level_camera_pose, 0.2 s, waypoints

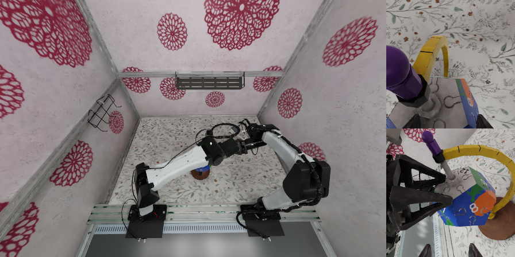R 178 555 311, -94 31 -13, 15 73 66, 36. L 71 566 302, -5 83 56, 100 5 2, 54. Camera 799, 0 77 64, 100 0 0
R544639328406531487515573566036 L518642326495583556600505502054

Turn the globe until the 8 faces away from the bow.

L513640329485577562599510512054
